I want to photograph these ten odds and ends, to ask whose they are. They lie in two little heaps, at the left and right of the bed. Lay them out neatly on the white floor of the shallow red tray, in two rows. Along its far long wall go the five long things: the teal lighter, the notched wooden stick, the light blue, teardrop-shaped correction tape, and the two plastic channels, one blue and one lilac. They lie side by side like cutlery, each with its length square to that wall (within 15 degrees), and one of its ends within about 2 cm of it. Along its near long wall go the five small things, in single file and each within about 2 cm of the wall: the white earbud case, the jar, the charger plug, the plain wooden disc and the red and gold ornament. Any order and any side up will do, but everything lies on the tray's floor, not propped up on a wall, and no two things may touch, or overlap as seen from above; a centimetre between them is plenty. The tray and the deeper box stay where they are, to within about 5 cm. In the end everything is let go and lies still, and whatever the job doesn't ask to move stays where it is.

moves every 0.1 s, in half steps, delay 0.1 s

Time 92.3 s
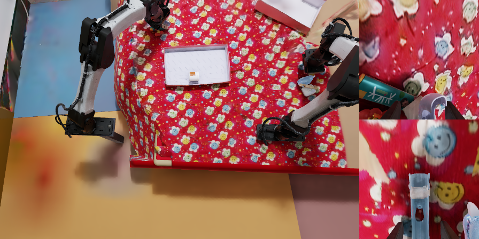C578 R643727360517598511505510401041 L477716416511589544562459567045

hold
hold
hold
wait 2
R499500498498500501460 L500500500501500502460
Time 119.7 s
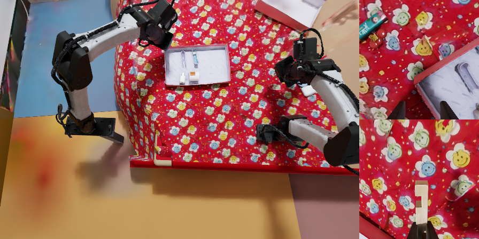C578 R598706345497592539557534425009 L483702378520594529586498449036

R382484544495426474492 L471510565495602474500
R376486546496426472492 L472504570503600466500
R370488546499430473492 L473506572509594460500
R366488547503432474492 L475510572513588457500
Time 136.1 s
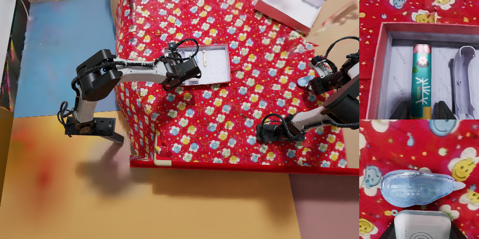C578 R646721336497597522592494538053 L493719361497574568599495510032

R427422500540500474490 L472388539488534508516
R391434512543496482490 L463414554477550527516
R359464517535494500490 L464452556466564541509
R355486517527498515490 L465478545461574546500
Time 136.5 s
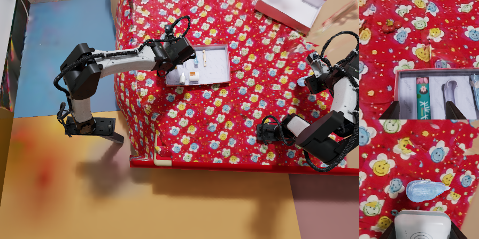C578 R633706337508589544588473539053 L490704371503576565600496501048

R357502516512506528490 L471502529457584546500
R359506517501512533490 L474526520455590546500
R362502521491520534490 L473540520453594540500
R366498526485528534490 L473538520454596534500
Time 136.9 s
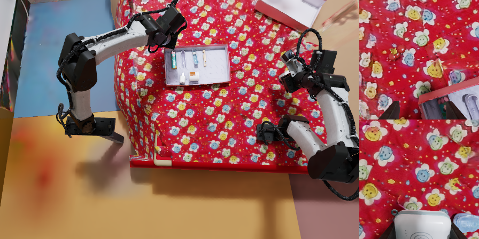C578 R605705339490587548586484548053 L485701383506586551594512469048

R369488535479538529490 L474532524457598523500
R366478547482546526490 L476528526458600514500
R362474548486552523490 L477536527460600505500
R360474548489556520490 L477544529463598500500
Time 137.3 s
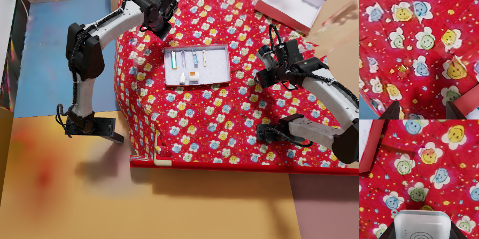C578 R581707341480593531590505543053 L479705394511594532574514434048

R360476548495558518490 L481548520470576496500
R360478548496558516490 L486548508476556495500
R370484546500554515490 L496540493479536493500
R378488547504548513490 L504530491484524494500
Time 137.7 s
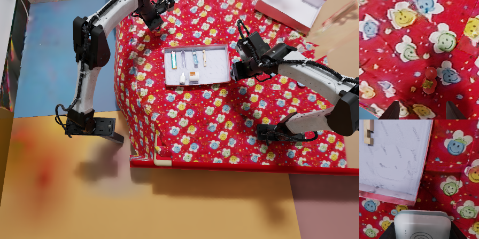C578 R556705344480595524596515524053 L472712405517597518553507415048

R398500542505540509490 L510516485488516493500
R409508538505534505490 L513508480490514493500
R425514536507524502490 L514502475490512493500
R437518535508516500490 L512502476490510495500
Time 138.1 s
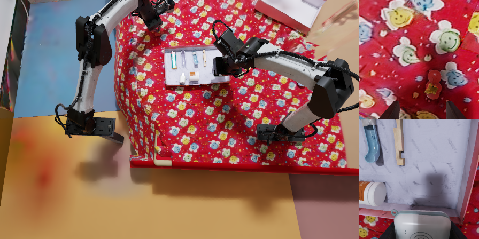C578 R539708347481596522598518508053 L472715406518597516548505412048

R455516532510508499490 L512502476490508495500
R463514529510504499490 L512502478490508495500
R474504526513502501490 L511502480491506496500
R482496526515502500490 L508502485493506498500
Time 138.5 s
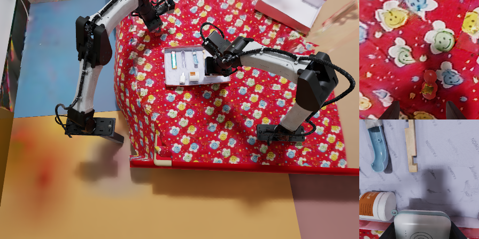C578 R533712348483597520599516504053 L473715404520597513546502411048

R486490525515502502490 L505502490
R488490524515502502490 L503504495
R488492522515502502490 L499504498
R490492522515502500490
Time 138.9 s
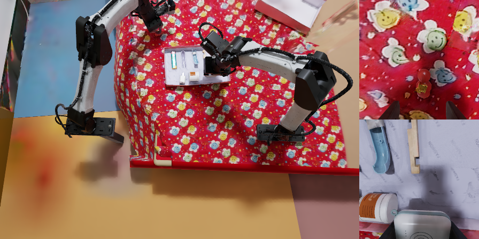C578 R533712348484597520599516504053 L474714403521597510544500410048

R490492522513502502490
R489494520511502503490
R492496515507502504490
R494498508
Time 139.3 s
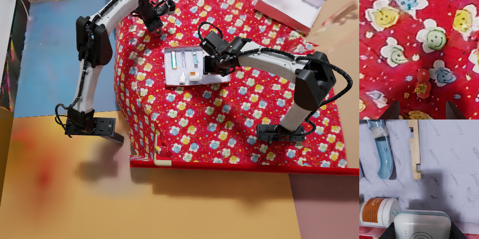C578 R532711350484596525599515504053 L473715403521597510544499410048

R497500503
hold
hold
hold
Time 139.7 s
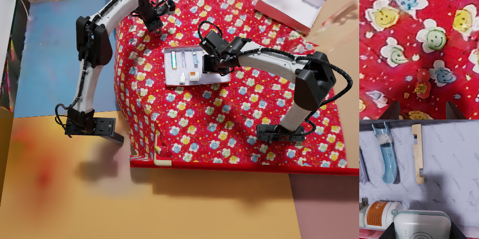C578 R531711352483595527599517504053 L473715403521597510544499410048

R501502498
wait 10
R502512493497498497490 L500510500498498501500
R501526489494496493490 L500522500
R502536485493494490490 L500530500495498504500
R501540483493494490490 L498536499493498504500
R501534483493494490490 L499538498493498504500
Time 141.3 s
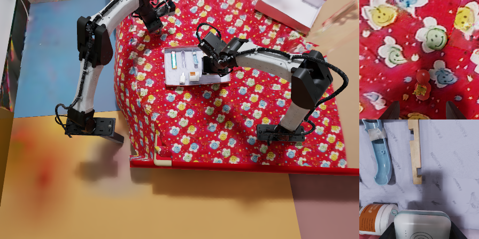C578 R531715351486596524599514504053 L473717403520598509544499410048

R502530485493494491490 L500528500
R502530487493496491490 L501516502
R502528487493496491490 L501510504500498500500
R502524487494496493490 L501512502
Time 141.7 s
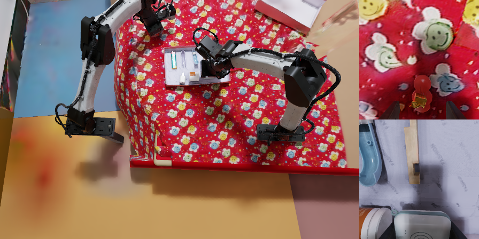C578 R531720350489597521599510505053 L473722402519598506544497410048

R501518489496496495490 L501516502
R502514491496496495490 L501514502
R502512491496496495490 L501512502
R502510491497496497490 L501510502
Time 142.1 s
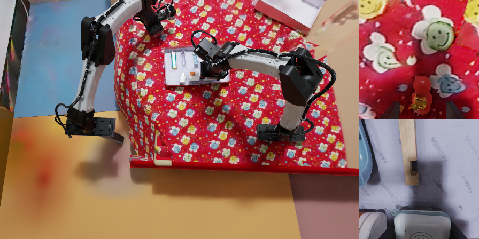C578 R531723349492598519600508505053 L473723402519598505544496410048

R500504494 L501510502
R500500494 L499510502
R500500494 L501510502
R500500494 L500510500
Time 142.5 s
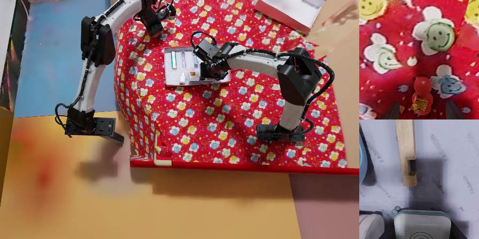C578 R532723349492598519600507505053 L473723402519598506544497410048

R500500494 L499508498
R501500496 L498506499
hold
hold
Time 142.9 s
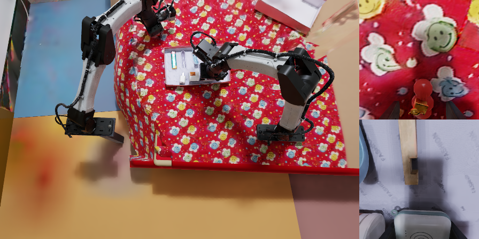C578 R531723348492598519600507506053 L473724402519598505544496411048

hold
R499500498500500500514 L500500500498500501460
R499500498500500500509 L500500500498500501460
R499500498500500500508 L500498500498500501471
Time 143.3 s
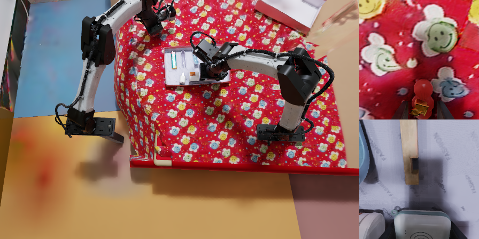C578 R531723348492598519600507506058 L473724402519598505545496411025

L500498500500500500481
L500498500500500500481
L499498498498500501481
hold
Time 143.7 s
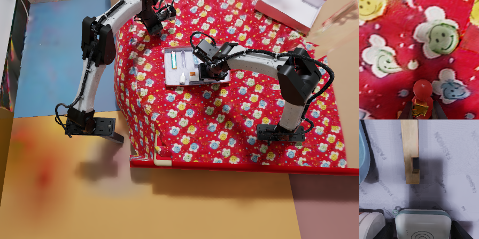C578 R531723348492598519600507507062 L473724403519598506545497411020

hold
L499498496
L499496496
L499496496
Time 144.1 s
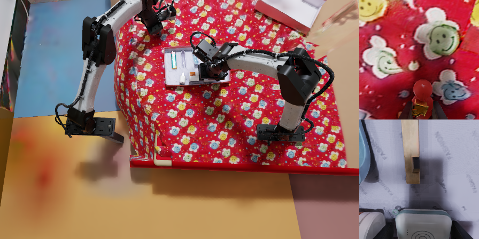C578 R531723348492598519600507507062 L474724403519598506545496411020

R502488499501500502500 L499486498502500499490
R502476501504500505500 L500476500
R504454501507500510500 L501456502507500496490
R504432501511502516500 L501434502511500495490
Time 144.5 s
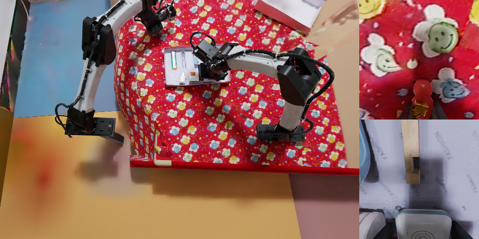C578 R531723348492598519600507507062 L473724402518598505545496411020

R525408501516504520500 L502400499516494491490
R542396502519508522500 L502366499523488487490
R592420501516516514500 L511338472525464485490
R633446506512526507500 L523324448527444484490
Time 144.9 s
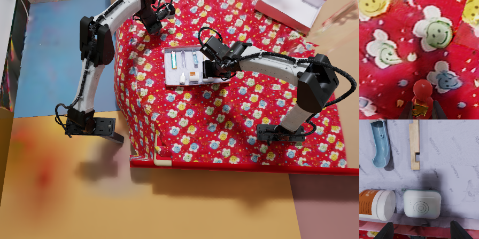C578 R534711346483595526599516507062 L472719401519598506549496413020

R667480508508534498500 L541360418521428486490
R673498509509538493500 L554402405515420485490
R672504505510542491500 L551446402510414485490
R674506504511544488500 L543468409510408485490
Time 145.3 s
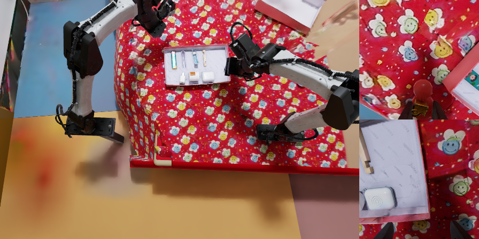C578 R558707346486594531598518490062 L478703385517597515572498430020

R674502506513550488500 L538470414515404479490
R678504505513554488500 L541458418521402473490
R679506501511558487500 L545456416524410468490
R680508498508562483500 L547462418524416466490
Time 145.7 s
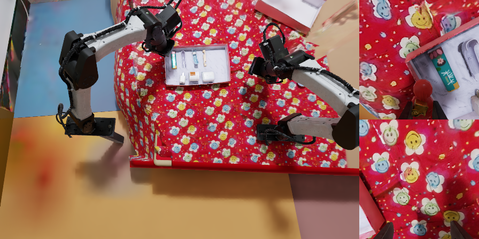C578 R584708346498593537592517464062 L484706365509598519593498464020

R676508496503564482500 L542480430521430471490
R673508492499564482500 L535496442518440476490
R661512489493562483500 L528504461516460483490
R651514488487558485500 L521506473513474488490
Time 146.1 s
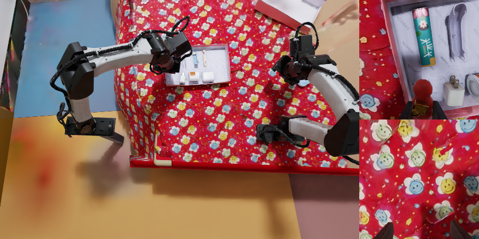C578 R610710347515592535573513433062 L489709350508596525600494492020

R630522490482550488500 L517504487512486492490
R617518496483542490500 L512508492512494497490
R599508505487534491500 L508508500510498497490
R587508506487528491500 L503508503510498499490
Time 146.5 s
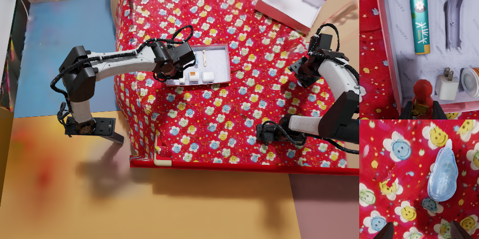C578 R629715344525595519552503415062 L492710345508596527600492499020

R568508505490522493500 L500506508510498499490
R559508502492516494500 L500502508510498499490
R542500502496512493500 L500502508510500499490
R533492505500508492500 L500502506508500500490
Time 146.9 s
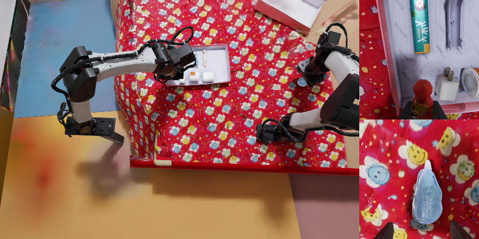C578 R637718344525596509543497410062 L492711345508596528600492499020

R525488507502504491500 L502500506508500498490
R524488505502504491500 L504496505506500498490
R524488505502504491500 L503494503
R524488505502504491500 L502492501
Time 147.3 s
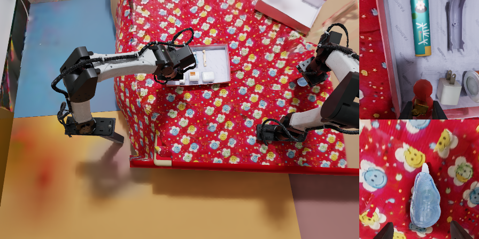C578 R637719344525596509542497410062 L492712346507595530600493499020

R522490504502504491500 L500494500
R515494502500502494500 L500494500
R509498502 L500494500
R505498503 L500494500
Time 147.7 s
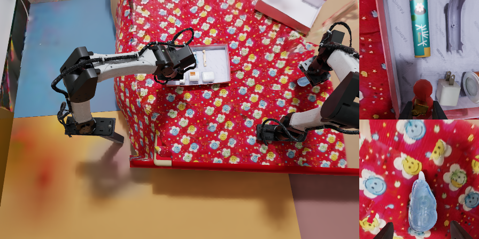C578 R640717344529595509541496409062 L492712346507595531600493499020

L500494500
L500494500
L500494500
L500496500
L500496500
L500496500
L500496500
L500496500
L500496500
L500496500
L500496500
L500496500
L500496500
L500496500
L502496499
R498514499495504504500 L501510498498500501490
R498528499491506505500 L503522495497498503490
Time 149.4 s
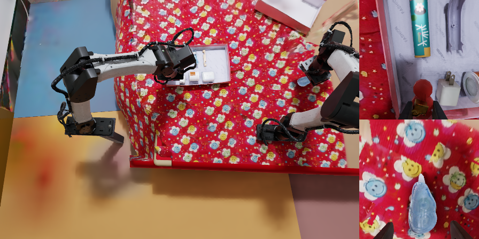C578 R640717345530595509541496409062 L492712346507595531600493499020

R499536496487506506500 L502534491495500505490
R498536494485506506500 L501546489495500510490
R499528496489506505500 L501554487493500512490
R501524496491506505500 L500562485492502515490
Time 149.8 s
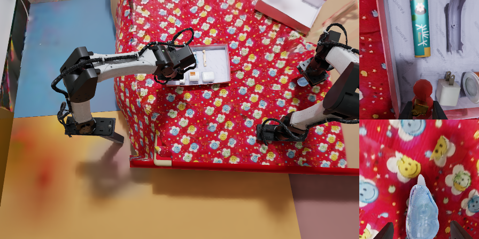C578 R640722345527596501541490409062 L492712346507595531600492500020

R500520492493506504500 L500566485492502515490
R500518492493506504500 L501562487492502515490
R498512494495506504500 L501554489493502512490
R497506497497506503500 L501550489493502512490
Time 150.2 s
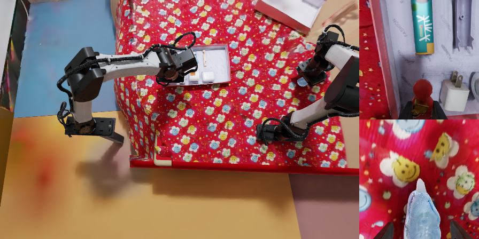C578 R641725344526597497540487409062 L492716345504596529600496499020

R496504495 L504544491495502510490
R495502495 L504538493496502507490
R494504493 L505534495496500507490
R494504493 L505534495495500505490
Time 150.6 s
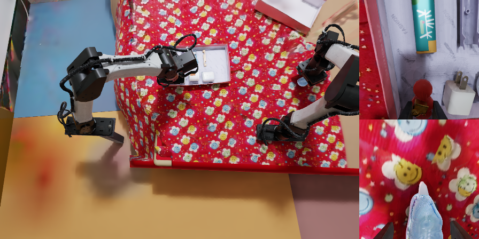C578 R641726345526597497540487409062 L492718344502596529600498499020

R494504493 L505534495495500505490
R494504493 L505534495495502505490
R494502493 L505530495495502505490
R496502493 L505516496
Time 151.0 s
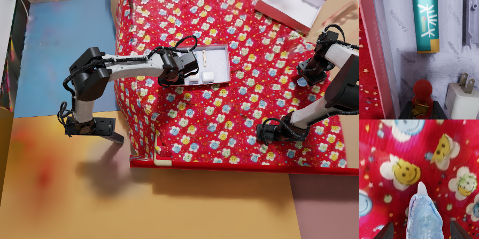C578 R641726345525597497538487408062 L492721344500596528600500499020

R496502493 L506504498
R496502493 L506498498
R496502493
R496502493
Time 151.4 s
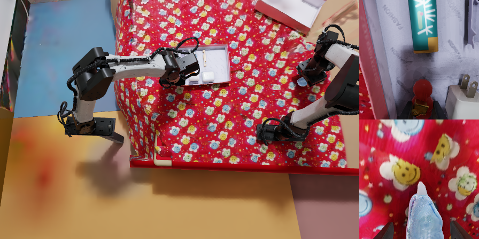C578 R641726345525597497538487408062 L492722344500596527600501499020

R496502493
R496502495
R496502495
R497500497
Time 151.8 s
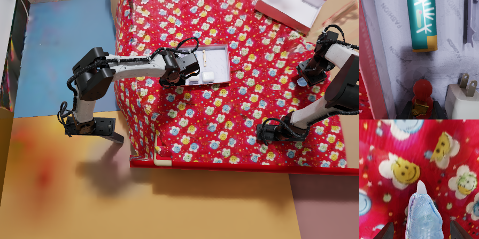C578 R641726345525597497538487408062 L492722344500596526600500499020

R499500496
hold
hold
hold
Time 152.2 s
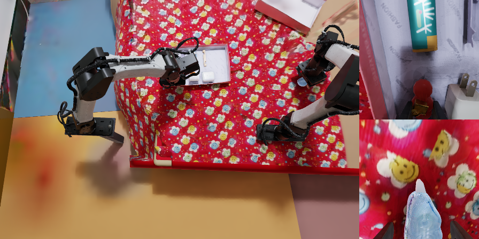C578 R641726344524597496538487408062 L492722344500596526600500499020

R500500500500498500460 L498500501502500499514
R500500500500498500460 L498500501502500499511
R500500500500498500460 L498500501500500500509
R500500500500498500462
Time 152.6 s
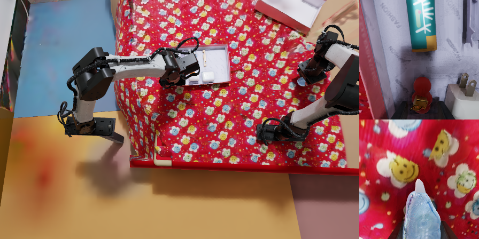C578 R641726344524597496538487408039 L493722344500596527600500499031

R500500500500498500462 L496500499
R500500500500500500462
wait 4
R500490500505500496490 L498488501501500498500
R500478500511500495490 L498478501503500495500
R501458502519500493490 L498458501505500490500
R502438506528500488490 L500436500508500485500
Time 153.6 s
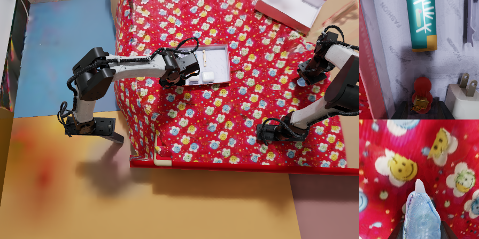C578 R640725343525597497538487408039 L492722343500596526600500499030

R491418511537494485490 L493404504510500478500
R476408511543488484490 L485382506512502476500
R433420519540468488490 L443382512506512484540
R392434531537450490490 L405390517501524496540
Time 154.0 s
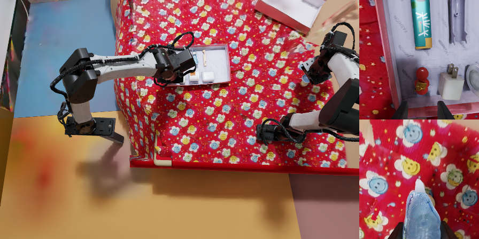C578 R639713344531594516540502408039 L492710343509595531600491498039

R360464536524434495490 L365414522493532510540
R352482536514428498490 L346432521489538520525
R352490536508430500490 L351448509485540521516
R348490537506430500490 L358458499485538519500
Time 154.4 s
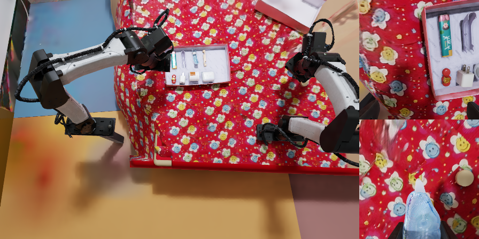C578 R617707348524590536570510429039 L473696350512595529599491489091

R348488542506432500490 L376462494487530512500
R343484549506434500490 L390464492490524507500
R340472560511440503490 L408468491494514502500
R336464566514442506490 L423472491498504499500
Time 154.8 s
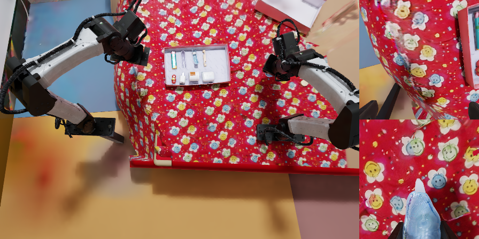C578 R594709350511592537591506460039 L454690352509597524598495481093

R336464566517448508490 L440478488499500498500
R333466564517452510490 L454480490499496496500
R340470560517460510490 L470486490
R348474558516464512490 L483490490
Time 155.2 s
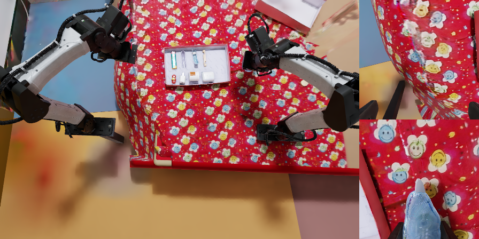C578 R571708356500593538599505487039 L445687353509597524598495483093

R365482553515472510490 L490492488
R376490548513476511490 L492492488
R394496543511482509490 L493492490
R405500540511484509490 L493492490
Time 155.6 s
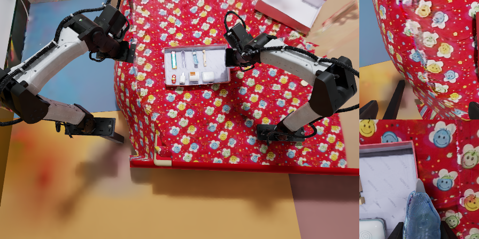C578 R554709360495593537600505501039 L445687353509597524599495484093

R421498535511488509490 L493494491
R430496531511490509490 L496496493
R441488527512492511490 L497500497
R451484526512494511490
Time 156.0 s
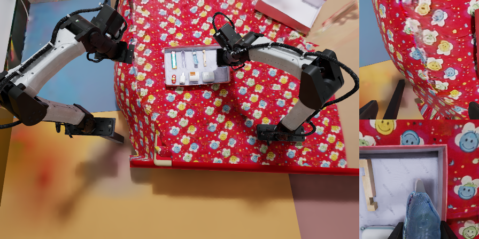C578 R547713362495593535600503506039 L444686351510597524598494483093

R459480524512496511490
R459480524512496511490
R461480524512496511490
R462482521512496511490
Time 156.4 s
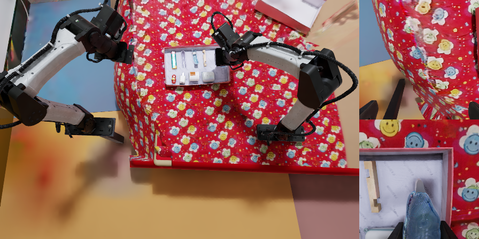C578 R546712363494593536600504506039 L444686351510597523598494483093

R468484520511496509490
R477490515509498508490
R486494510505500505490
R495498505
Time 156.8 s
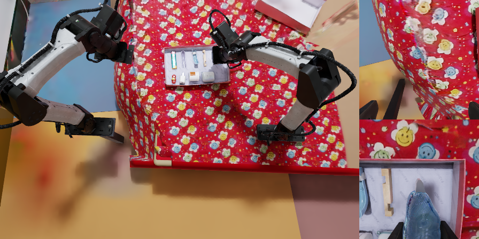C578 R542711365490591539599507508039 L443686351510597523598494483093

hold
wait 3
R501514502497500497490
R501528504494500493490
R502538506491500492490
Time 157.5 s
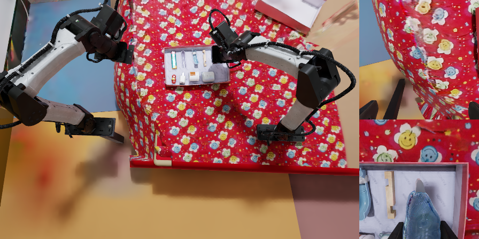C578 R541711365489591540599508508039 L443686351510597523598494482093

R504542505491500492490
R504536505491500492490
R504530507494502493490
R505526509495502495490
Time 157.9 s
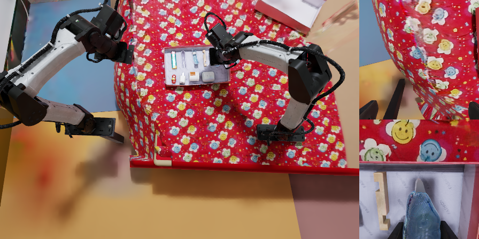C578 R541717366493593536600504508039 L443686351510597523598494482093

R508524506495502495490
R508520506495502495490
R507516504
R507510502
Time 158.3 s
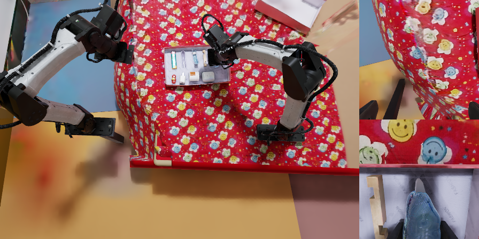C578 R540721367495594534600502508039 L443686351510597523598494482093

R508506500
R509506502
R509506502
R509506502
R509504502
R508502500
